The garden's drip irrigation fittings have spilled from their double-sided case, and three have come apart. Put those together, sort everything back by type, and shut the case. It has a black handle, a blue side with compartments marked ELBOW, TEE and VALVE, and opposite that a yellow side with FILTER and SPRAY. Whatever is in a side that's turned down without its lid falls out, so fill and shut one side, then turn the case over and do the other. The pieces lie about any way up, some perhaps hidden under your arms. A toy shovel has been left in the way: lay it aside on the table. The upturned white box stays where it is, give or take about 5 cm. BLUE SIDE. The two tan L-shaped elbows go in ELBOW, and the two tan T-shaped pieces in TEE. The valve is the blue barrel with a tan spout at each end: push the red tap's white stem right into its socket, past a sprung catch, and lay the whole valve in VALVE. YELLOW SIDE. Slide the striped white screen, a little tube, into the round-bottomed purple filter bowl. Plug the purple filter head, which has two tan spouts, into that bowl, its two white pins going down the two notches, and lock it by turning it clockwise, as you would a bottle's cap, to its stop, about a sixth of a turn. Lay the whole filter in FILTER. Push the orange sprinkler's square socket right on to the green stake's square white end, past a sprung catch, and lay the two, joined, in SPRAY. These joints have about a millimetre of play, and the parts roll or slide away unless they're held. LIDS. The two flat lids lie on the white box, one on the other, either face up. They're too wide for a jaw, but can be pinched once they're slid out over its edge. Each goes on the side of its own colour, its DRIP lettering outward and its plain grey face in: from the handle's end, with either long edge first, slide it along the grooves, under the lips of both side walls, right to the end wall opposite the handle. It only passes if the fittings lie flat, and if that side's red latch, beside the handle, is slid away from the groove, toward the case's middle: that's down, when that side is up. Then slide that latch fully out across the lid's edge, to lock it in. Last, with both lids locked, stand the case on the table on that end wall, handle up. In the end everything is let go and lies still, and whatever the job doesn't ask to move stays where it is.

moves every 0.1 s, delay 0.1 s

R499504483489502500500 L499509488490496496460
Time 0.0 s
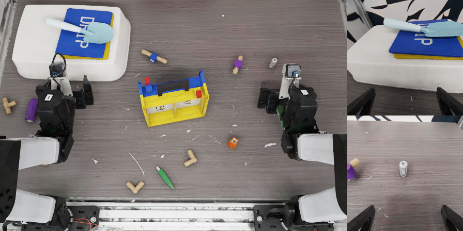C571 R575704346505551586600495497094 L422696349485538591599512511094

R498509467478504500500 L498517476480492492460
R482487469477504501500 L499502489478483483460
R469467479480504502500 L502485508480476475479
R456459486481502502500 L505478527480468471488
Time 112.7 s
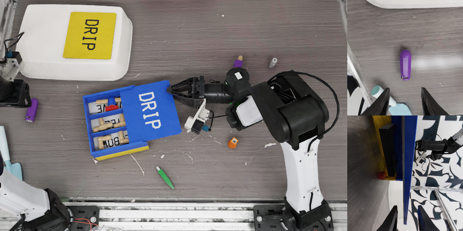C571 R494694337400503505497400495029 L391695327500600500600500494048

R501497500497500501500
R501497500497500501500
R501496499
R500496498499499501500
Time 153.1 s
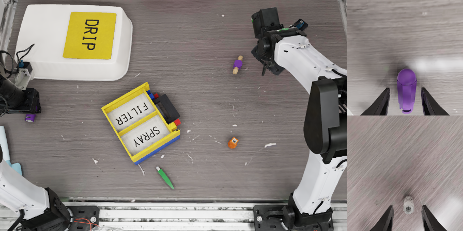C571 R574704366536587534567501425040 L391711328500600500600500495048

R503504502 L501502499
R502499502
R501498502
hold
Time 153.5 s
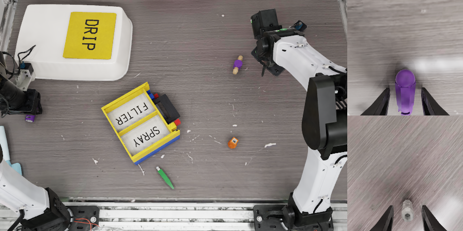C571 R574706366537587532566500425040 L392711328500600500600500495048

hold
hold
R500500499499500500460 L500500499500500500460
R500500499499500500460 L500500499500500500460
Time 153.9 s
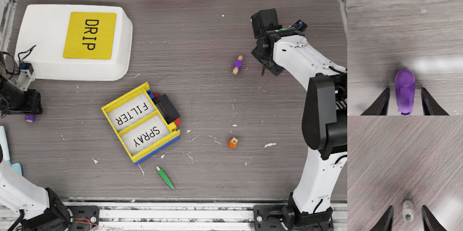C571 R575706367538587533566500425029 L392712328500600500600500495039

R500500499499500500482 L499500500500500500471
R500501499499500500487 L500500500500500500478
R500502498499500500487 L500500500500500500478
R500501498499500500487 L500500500500500500478
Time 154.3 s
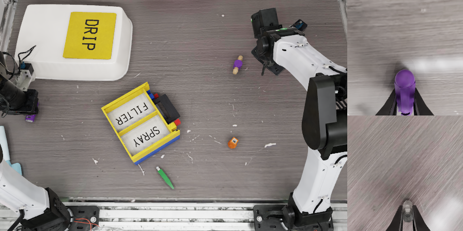C571 R575706367538587533566500425014 L392712328500600500600500495023

hold
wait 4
R492486502504498504490 L510486491495490497490
R484471503508497507490 L520471482489481494490
R462455500518493515490 L540459486486468491490
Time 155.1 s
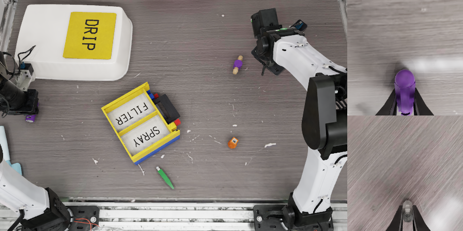C571 R574706367537587533566500425014 L393711327501600498600499498023

R441440496528489521490 L555449497487459491490
R425438487531487526490 L568452507488455491490
R416443486531485527490 L573457510488454490490
R416453483527485528490 L574464510488454490490
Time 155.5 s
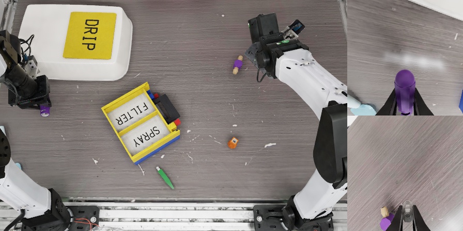C571 R561692362521583552571524433014 L409700329510599490596493528023

R419460479523485528490 L574471509486455489490
R420459477521484529490 L575478509484455489490
R419455476521483530490 L575480510484456488490
R419450474521482532490 L575479512484456489490
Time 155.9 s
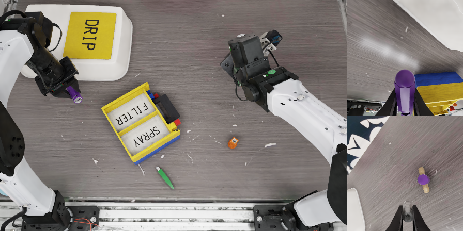C571 R537684354494573568571551452014 L432692335523596488578489561024

R418448471521481533490 L575478513485456489490
R419448469519480534490 L575478514484456489490
R420448468519478534490 L574479514484457488490
R427460474515480529490 L566480514487463489490
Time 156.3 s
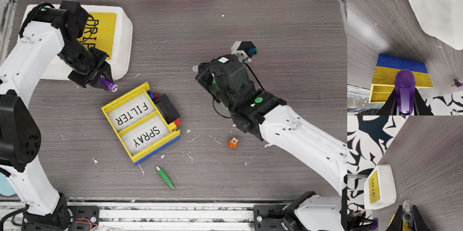C571 R514675344464557574562574473014 L456687338537592487551492586024

R434470479512482525490 L559482513489468491490
R450486487507488516490 L543485508493479494490
R464504492503492508490 L530487504497489496490
R478504495501495505490 L516491503498494497490
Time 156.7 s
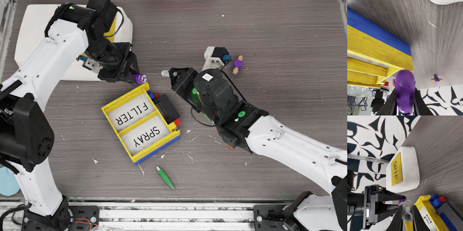C571 R497671339445544571552585488014 L474683340545589490528496596024

R486494496503496505490 L507493503499496498490
R490485497504497506490 L504494504500496498490
R490483497505497506490 L503495504500497498490
R491484497504496506490 L503495503
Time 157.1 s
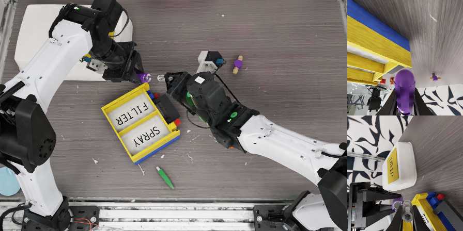C571 R495675339445546570553584486014 L476682341546588491525497597023

R491484497504497506490 L502495502
R492486497504497505490 L502496502
R494489497503497504490 L502496502
R497492498502498503490 L501497501
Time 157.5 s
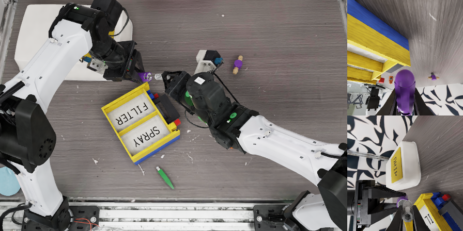C571 R493673339442542570550586489014 L476682341547588491524497597024

R499495498
R501498498
R502499498
R502501499
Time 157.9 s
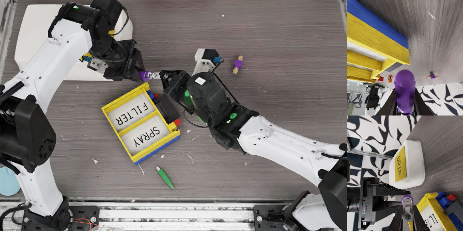C571 R492671338440540570548587492014 L477681341548587492523496597024

R501502499
R501503499
R501503500
R501502500
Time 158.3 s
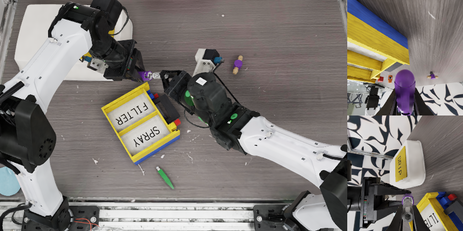C571 R492671338440539570548587492014 L477681341548587492523496597024

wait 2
R499499501502499501490
R497496502504498502490
R496498503503498501490
R495501504
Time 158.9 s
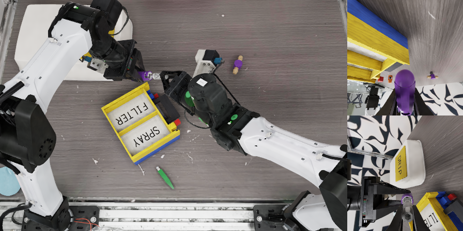C571 R492671338440538570547588493014 L477681341548587492523496597024

R495503504
R494505504
R494507504
R493509504
